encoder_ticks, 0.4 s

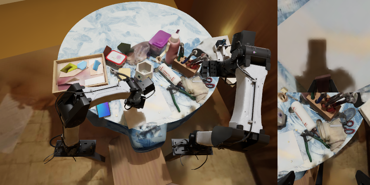R joints -13 78 97 -84 -7 -12, 274 -355 301, 44 2 -90, 0 -100 -2, 95. L joints -58 112 84 -56 -6 -41, 224 -11 63, 15 -3 -99, -29 -96 -1, 19. Camera -127 -16 857, 48 -1 -88, -1 -100 1
1895,2932,3151,1089,1970,1910,95,1392,3326,3004,1416,1979,1581,19

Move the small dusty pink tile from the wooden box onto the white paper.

1895,2932,3151,1089,1970,1910,95,1368,3365,3005,1467,1960,1559,0
